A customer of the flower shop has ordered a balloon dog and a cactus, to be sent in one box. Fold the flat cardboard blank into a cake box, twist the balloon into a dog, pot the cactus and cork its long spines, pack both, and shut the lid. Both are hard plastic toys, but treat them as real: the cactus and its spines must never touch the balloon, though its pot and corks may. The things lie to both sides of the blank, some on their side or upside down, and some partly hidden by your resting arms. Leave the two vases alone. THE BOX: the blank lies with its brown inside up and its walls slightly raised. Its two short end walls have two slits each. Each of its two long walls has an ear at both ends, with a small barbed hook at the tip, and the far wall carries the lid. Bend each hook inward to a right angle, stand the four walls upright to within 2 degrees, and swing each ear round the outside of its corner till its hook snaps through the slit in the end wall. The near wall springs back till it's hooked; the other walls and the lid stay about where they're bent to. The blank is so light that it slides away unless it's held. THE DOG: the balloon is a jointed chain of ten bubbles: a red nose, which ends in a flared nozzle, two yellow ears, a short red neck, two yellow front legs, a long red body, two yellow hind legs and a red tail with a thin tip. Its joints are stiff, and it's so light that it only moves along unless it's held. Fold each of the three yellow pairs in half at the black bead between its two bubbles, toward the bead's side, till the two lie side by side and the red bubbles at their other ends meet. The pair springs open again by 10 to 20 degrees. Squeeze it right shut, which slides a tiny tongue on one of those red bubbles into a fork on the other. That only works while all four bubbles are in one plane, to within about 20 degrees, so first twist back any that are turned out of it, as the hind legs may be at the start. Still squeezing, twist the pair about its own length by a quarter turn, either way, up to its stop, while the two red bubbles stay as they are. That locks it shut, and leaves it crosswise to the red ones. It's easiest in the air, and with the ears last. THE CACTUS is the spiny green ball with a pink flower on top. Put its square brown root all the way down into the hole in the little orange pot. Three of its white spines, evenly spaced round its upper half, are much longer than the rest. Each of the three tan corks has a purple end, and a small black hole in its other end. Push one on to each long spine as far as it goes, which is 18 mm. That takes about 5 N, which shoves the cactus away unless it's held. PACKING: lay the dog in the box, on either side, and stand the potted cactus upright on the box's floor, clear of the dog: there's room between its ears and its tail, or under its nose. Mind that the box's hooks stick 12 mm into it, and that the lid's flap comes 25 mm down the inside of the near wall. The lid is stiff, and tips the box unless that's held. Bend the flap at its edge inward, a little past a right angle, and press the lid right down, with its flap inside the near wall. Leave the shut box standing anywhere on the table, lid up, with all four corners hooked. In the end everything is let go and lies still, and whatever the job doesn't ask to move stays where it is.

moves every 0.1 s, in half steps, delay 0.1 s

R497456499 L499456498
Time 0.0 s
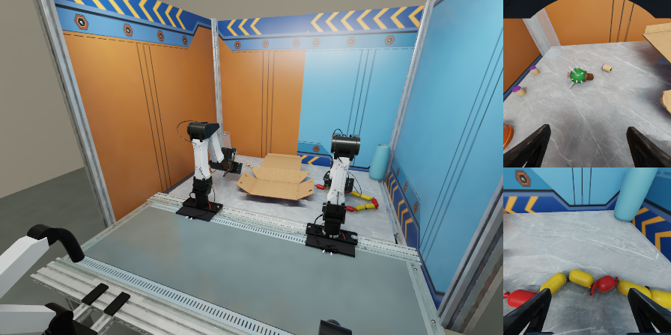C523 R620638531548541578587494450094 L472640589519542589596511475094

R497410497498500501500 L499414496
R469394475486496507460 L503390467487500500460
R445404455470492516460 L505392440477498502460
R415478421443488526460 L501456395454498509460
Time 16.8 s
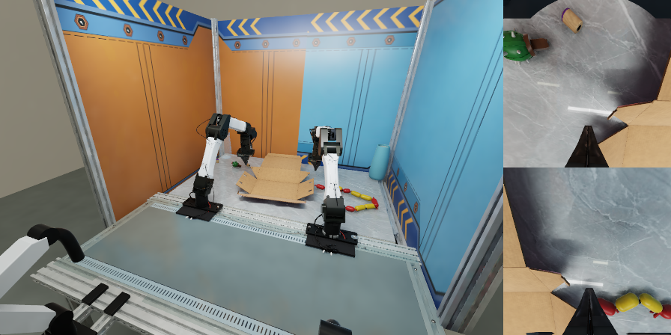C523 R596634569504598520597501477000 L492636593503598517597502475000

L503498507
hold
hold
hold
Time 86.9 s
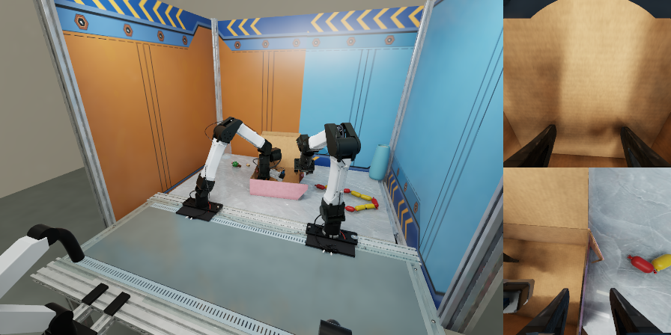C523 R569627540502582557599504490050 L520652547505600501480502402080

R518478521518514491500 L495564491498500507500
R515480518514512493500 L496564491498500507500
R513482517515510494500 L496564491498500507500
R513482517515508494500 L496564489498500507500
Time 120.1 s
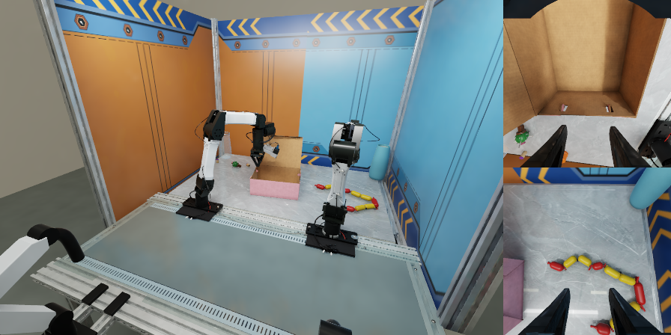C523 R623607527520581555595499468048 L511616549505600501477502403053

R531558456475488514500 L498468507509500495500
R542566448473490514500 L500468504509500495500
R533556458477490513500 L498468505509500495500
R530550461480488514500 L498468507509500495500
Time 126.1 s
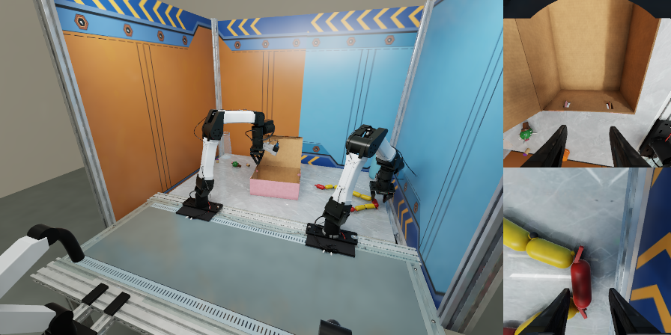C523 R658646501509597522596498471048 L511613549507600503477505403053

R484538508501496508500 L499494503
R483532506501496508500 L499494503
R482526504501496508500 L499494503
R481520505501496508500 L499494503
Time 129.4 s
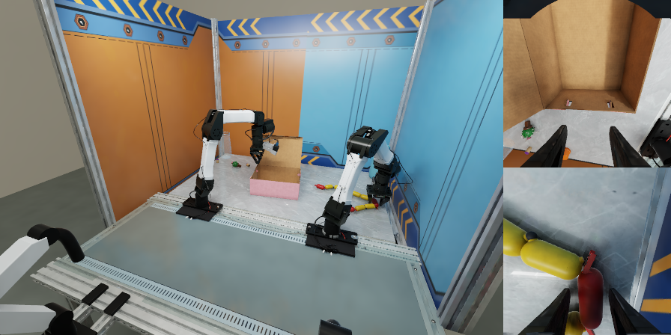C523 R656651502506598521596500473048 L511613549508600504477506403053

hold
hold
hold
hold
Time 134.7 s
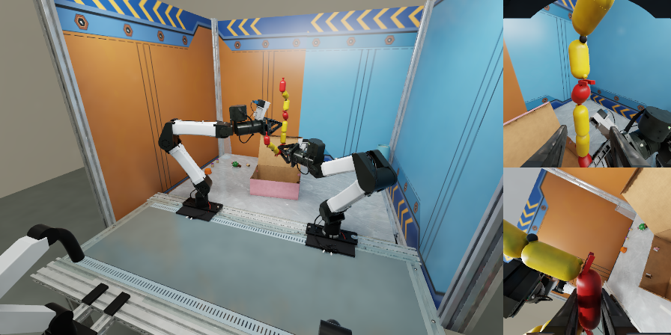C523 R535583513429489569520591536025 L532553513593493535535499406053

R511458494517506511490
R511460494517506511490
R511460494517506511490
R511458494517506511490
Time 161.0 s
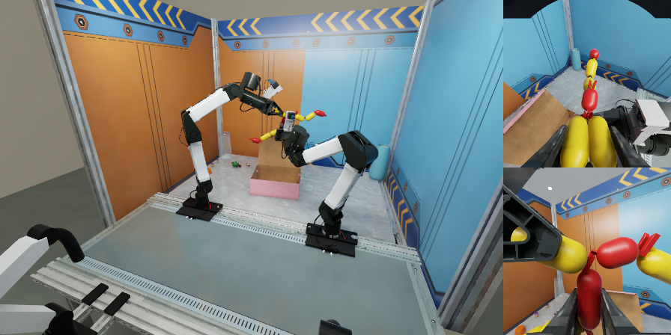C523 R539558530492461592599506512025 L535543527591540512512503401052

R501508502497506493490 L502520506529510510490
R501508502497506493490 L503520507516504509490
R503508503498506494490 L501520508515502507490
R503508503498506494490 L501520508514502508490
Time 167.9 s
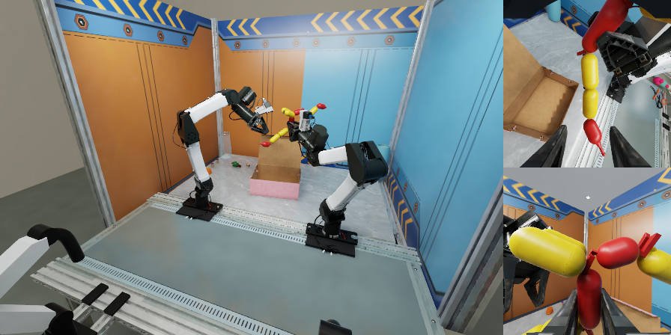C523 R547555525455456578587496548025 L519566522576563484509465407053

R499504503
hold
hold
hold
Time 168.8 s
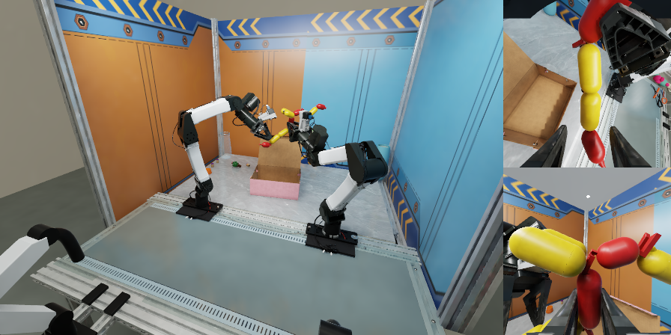C523 R547556526455457578587496548025 L523573520575563481507464407053

L514482508512492487500
L514486508512494491500
L512494504509494495500
L511498502509494495500
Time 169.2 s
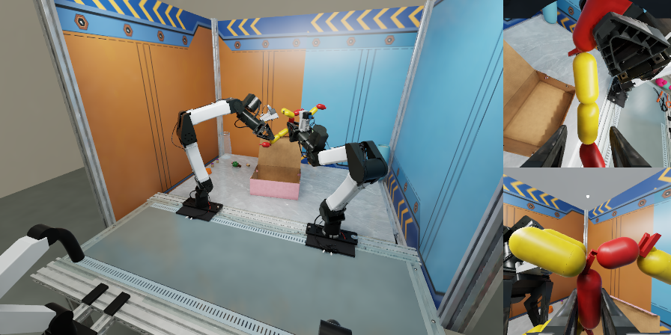C523 R547556526455457578587496548025 L526573519578560483506466406053

L510502505507494497500
L511502507507494497500
L509496507507496497500
L507496506507496497500
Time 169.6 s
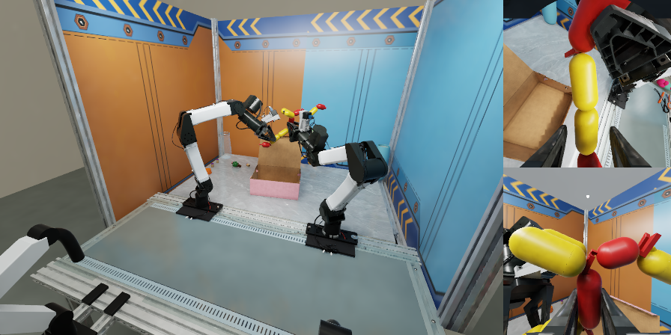C523 R547556526455457578587496548025 L528575519579560484506466406053

L503498507506496498500
L502498506506496500500
L500498506506496500500
L500498506506496500500
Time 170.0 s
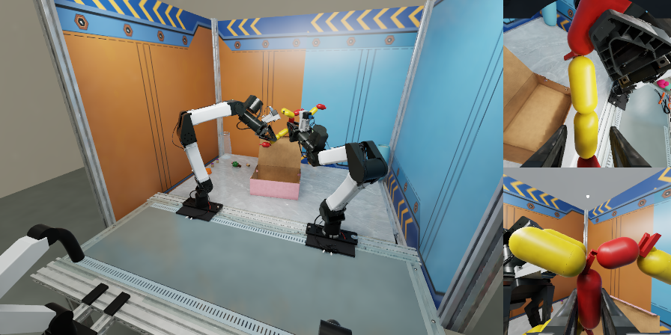C523 R547556526455457578587496548025 L529575519579559484506467406053

L500496506506496500500
L500496506506496500500
L500496506506496500500
L500496506506496500500
L500496506506496500500
L500496506504496499500
L500496504
L499494503
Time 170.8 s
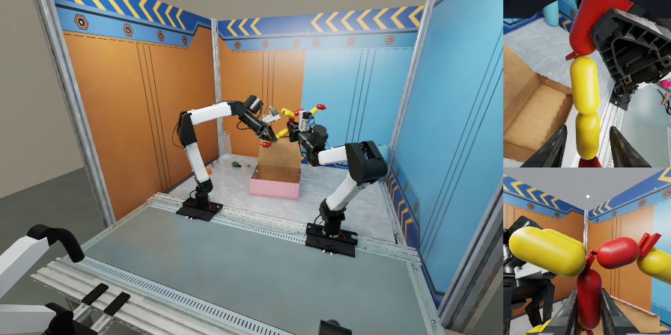C523 R547556526455457578587496548025 L529575519579560486507468405053

L498496501
L498496501
L498496501
L498496501
L498496501
L498496501
L497496499
L497496499
L498496501
L497496499
L497496499
L497496499
L497496499502500499460
L497496499502500499460
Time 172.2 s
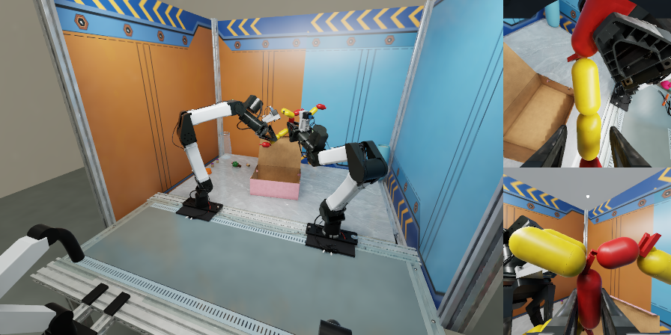C523 R547556526455457578587496548025 L529575520579560487508468405043

L497496499502500499479
L497496499502500499488
L497496499502500499488
L497496499502500499488
R500498500492492518490 L491490493508500486490
R500498500483482534490 L485484484516500475490
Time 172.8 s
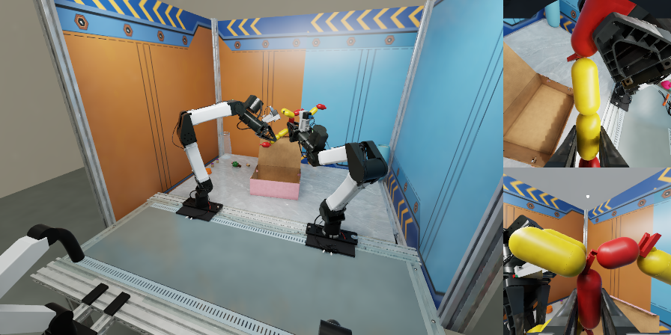C523 R547556526455457578588496548025 L529575519579560487508469405025

R502498499475474548490 L483476478523502466490
R504494499472472555490 L485468478528502462490
R504496500469470559490 L492462479530504461490
R504496500469468559490 L495460481532506460490
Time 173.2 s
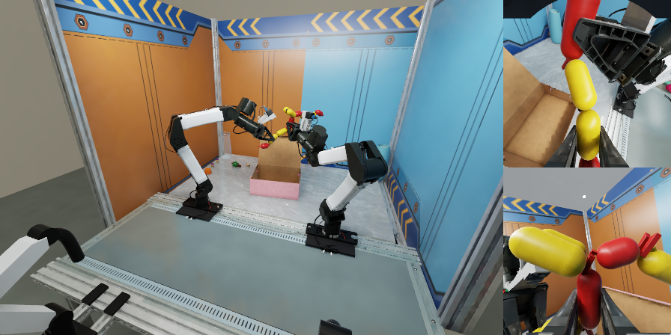C523 R547556525455457578581518557025 L526573517588548493505478403025

R504496500467468561490 L499456481535506461490
R504496499467466561490 L502454482537508461490
R504496499467466561490 L507452485539508462490
R501496497466464564490 L511450485542510463490
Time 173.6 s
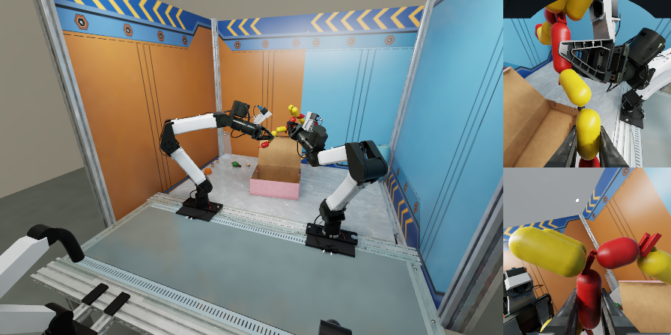C523 R547556526457457579564547561025 L526569514595532498501492400025

R501496497466464564490 L515448488542510463490
R499496498466464564490 L517448489544512464490
R499496496467462561490 L523448493544512464490
R496496495467462561490 L526448495544512464490
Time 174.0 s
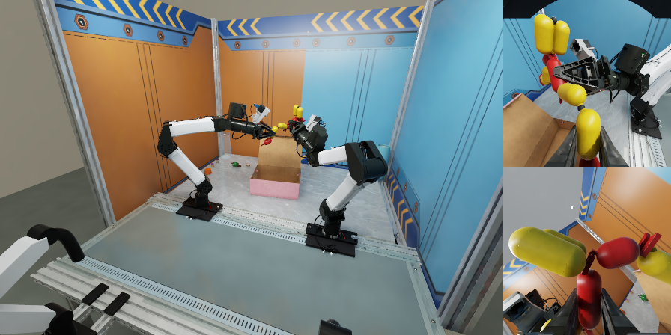C523 R548556526459457580538572558025 L528563513599517499497510401025

R496496495467462561490 L531448497545514466490
R496496495467462561490 L534448500545516466490
R496496495467462561490 L537450503546518468490
R493496494469462561490 L539452502548522469490
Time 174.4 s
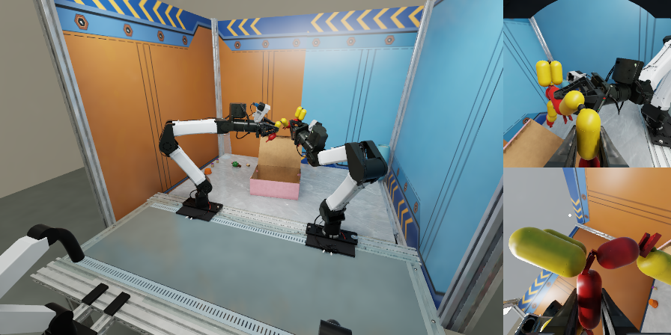C523 R548555526460457581506587549025 L532557512600503495494529405025

R493496494478470543490 L528464500536516476490
R492496495486478526490 L516476498524512485490
R491496493494486513490 L507486497516506492490
R491496493498490507490 L505490496511506496490
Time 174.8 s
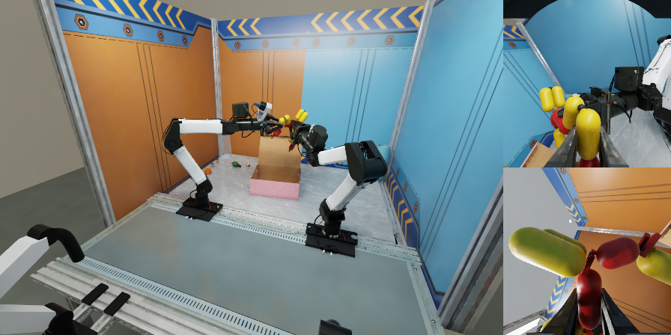C523 R549555526460458581484590539025 L536554513599494488492543410025

R493496494500492504490 L503490497509504496490
R496496495500494504490 L504492499507504497490
R496494495500494504490 L504492499507504497490
R496494495500496504490 L504492499507504497490
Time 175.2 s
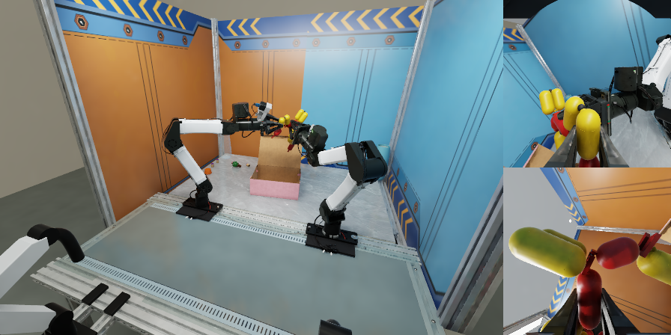C523 R548555526459458581482591538025 L536553513599493488492544411025

R496496495 L504492499507504497490
R496496495 L504492499507504497490
R496496495 L504492499506504498490
R496496495 L504492499506504498490
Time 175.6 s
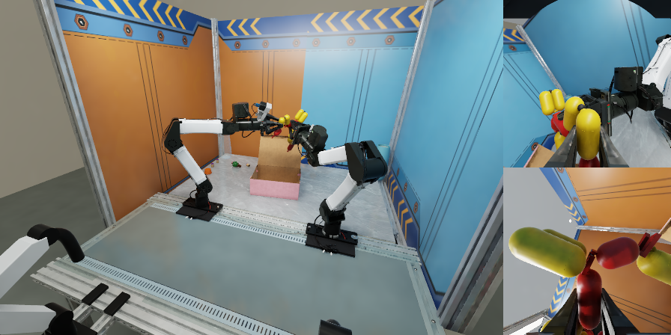C523 R548555526459458581481591538025 L536553513599493488492545411025

R496496495 L504492499506504498490
R496496495 L502492499
R499496496 L502494499
R499496496 L502494499
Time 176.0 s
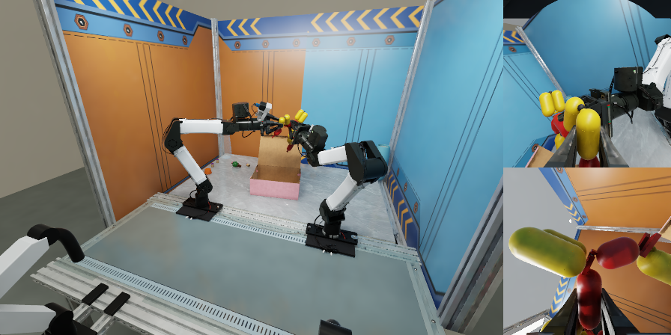C523 R548555526459458581480591537025 L536553513599493487492545411025

R499494496 L504494499
R499496498 L504494499
R499496498 L502494499
R501496497 L502494499
R501496497 L504494499
R499496498 L504494499
R501496497 L502494499
R501496497 L504494499
R501496497 L504494499
R501496497 L502494499502502499520
R501496497 L502494499502502499520
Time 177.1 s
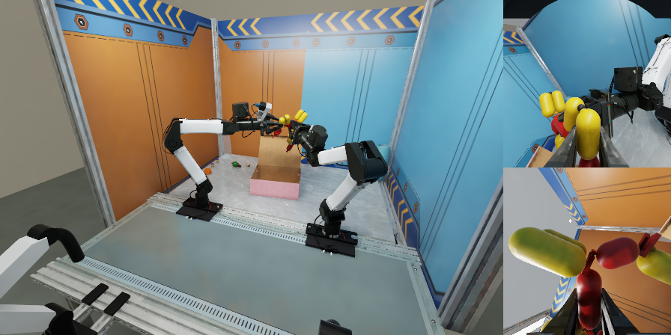C523 R548555526459458581479591537025 L536553513599493487491546412027

R499496498 L503494501502502499514
R499496498 L503494501
R501496497 L503494501
R499496498 L503492501
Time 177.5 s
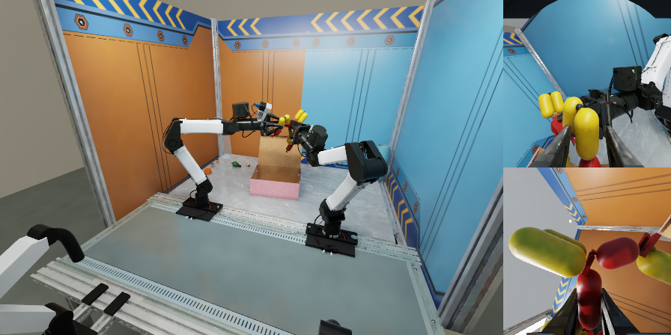C523 R548555526459458581479591537025 L536553513599493486491547412044

R499496498 L471496507
R499496498 L440498510
R501496497 L411502512
R499496498 L399508504
R496492508509524479490 L417496501469496507537
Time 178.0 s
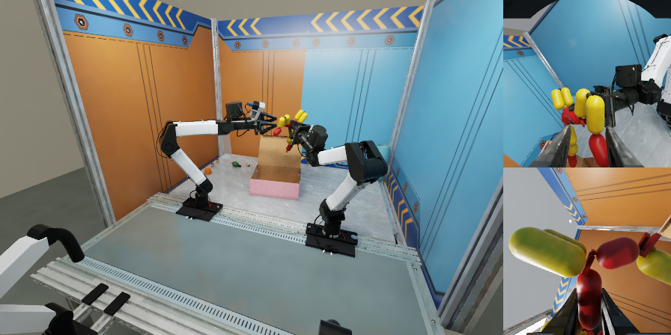C523 R548555526459458581479591537025 L527551516599490489495549413044

R491488516516548462490 L437486502437488515537
R491484527518570446490 L452478507412480520519
R500480540520586439490 L451464518399470521500
R511482547520596435490 L453468524394466520500
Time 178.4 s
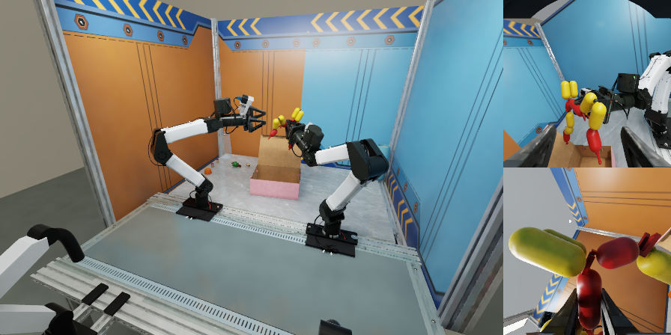C523 R543555526465457583499589545025 L516546516600491496499528404080

R517484545522600432490 L456482531391462522500
R520476537523600431490 L468506540390460524500
R522464530527600434490 L476520543388460525500
R525460516523576453490 L485534546388458525500
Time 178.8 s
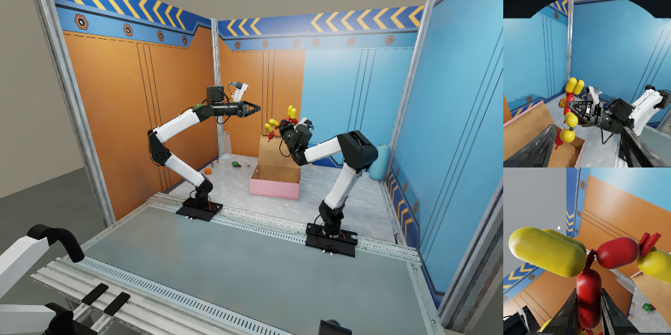C523 R540556533487458590547577543025 L508536517599499513513481403080

R527464505515550473490 L496548551388458525500
R528468496510528488490 L502560551390458524500
R518472496507516495490 L504562550391458522500
R508480499505510496490 L505562547394458520500
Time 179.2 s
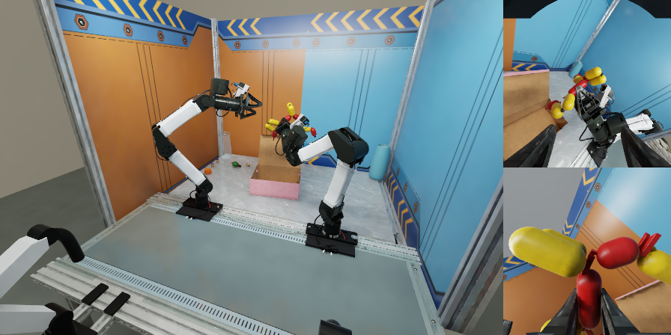C523 R541554535500453588566566535025 L509538522595517525531443424080

R504484500503506497490 L500558545396458518500
R501486502501504497490 L518554536423468512500
R500488504 L538554526452482507500
R500488504 L556554518474492504500
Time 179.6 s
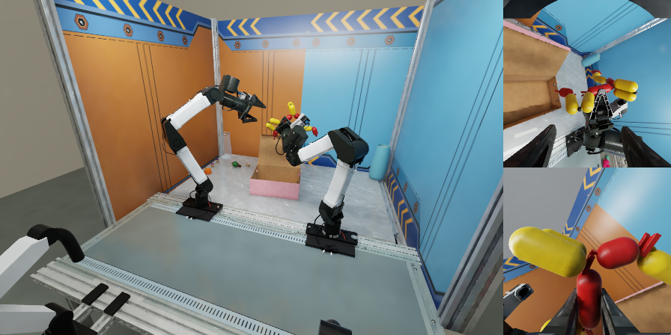C523 R542553534502451587567565535025 L513546530587540530549419467080

R500488504 L565550520485494501500
R499488503 L549532518494496500500
R499488503 L530512517497494497500
R499492503 L511498513500494496500
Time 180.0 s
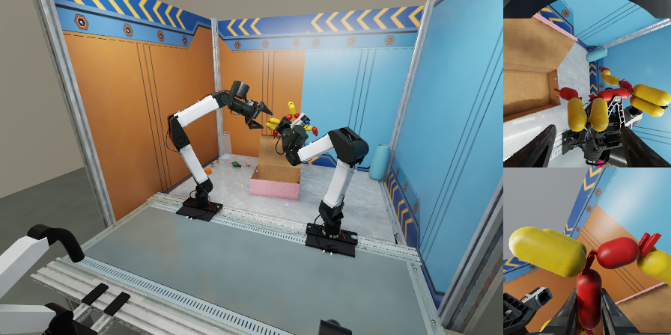C523 R543552534503451587567565535025 L521554532585546527552418475080

R498496505 L505496509
R498496505 L503500507
R498496505 L502502506
R498496505 L501504504
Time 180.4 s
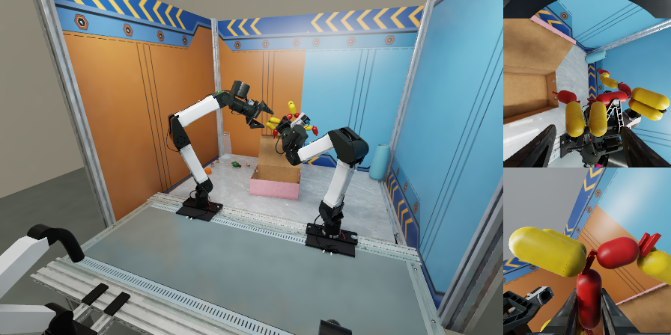C523 R543552534503451587567565535025 L521553532585544528551417475080

R497496503 L501504504
R497500503 L501504504
R498502505 L501504504
R498502505 L501504504
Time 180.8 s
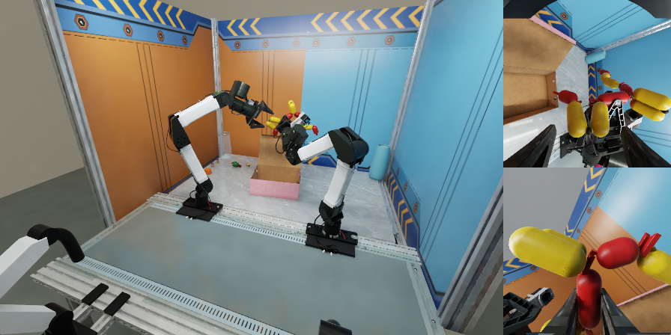C523 R543551534503450587567565535025 L522553532585544528551417476080

R497502503 L501504504
R497502503
R498502505
R498502505
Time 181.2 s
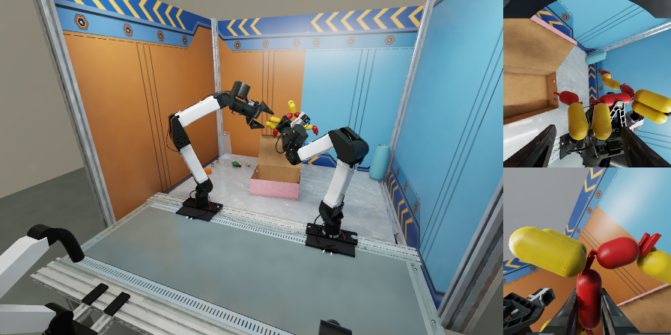C523 R543551534503450587567565535025 L522554533585544529551417476080

R498502505
R498502505
R497502503
R497502503
hold
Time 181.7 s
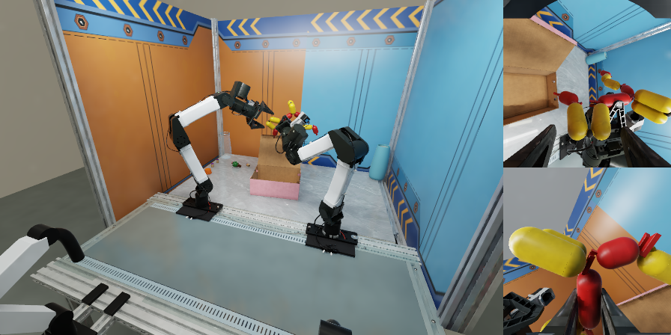C523 R543551535503451587568565534025 L522554533585544529551417476080

hold
hold
hold
L516508503505500507500
L527514505509498512500
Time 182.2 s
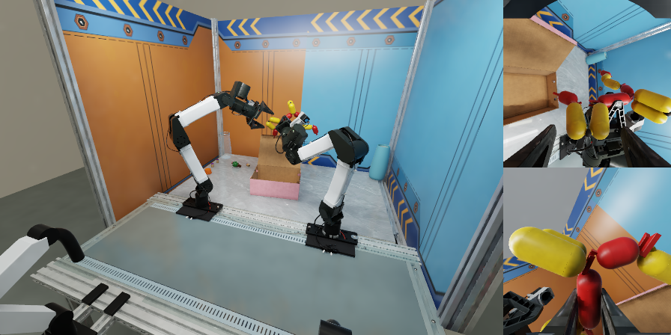C523 R542551535503451587568565534025 L522554533585544529551417476080

L535518508510496515500
L533514515509496512500
L523506517508496505500
L515500516507498502500
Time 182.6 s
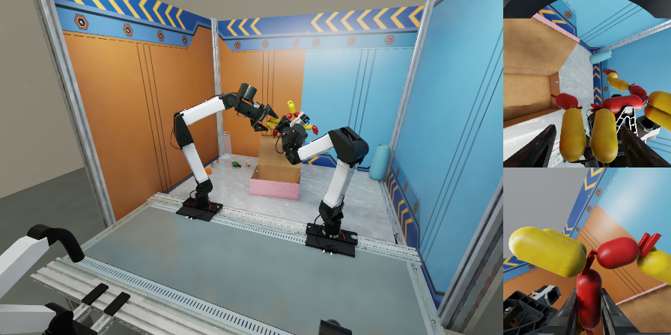C523 R542552535503451587569564534025 L527558533582549530556421475080

L518496513506500500500
L519502510
L516504509
L511502507
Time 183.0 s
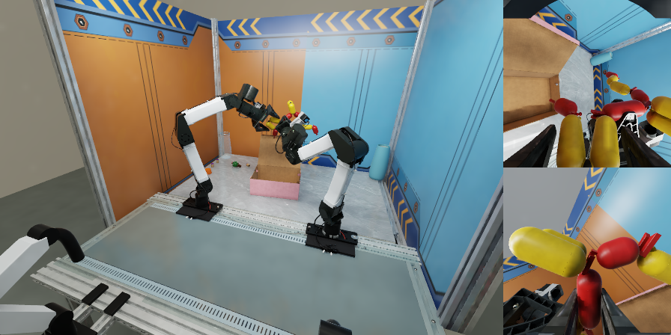C523 R542552535503451587569564534025 L529558534582548531556421474080

L508498505504502494460
L510498503503504490460
L507498502503506484460
R494506502499502492490 L500510500500506489460
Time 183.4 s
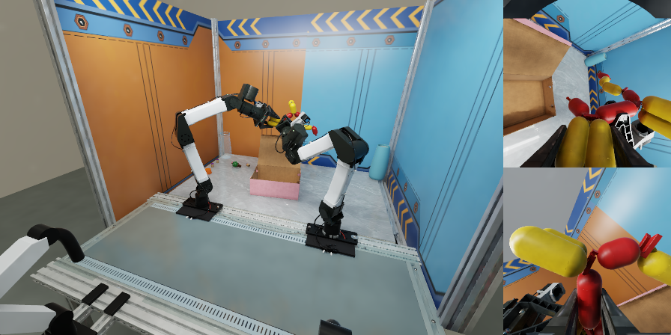C523 R543551535504451587567566534025 L531556534585542531551419472053

R496504501 L500506500499508485460
L500500496498510484460
L500498496498508488490
R499498498502496506490 L500494494497506493490
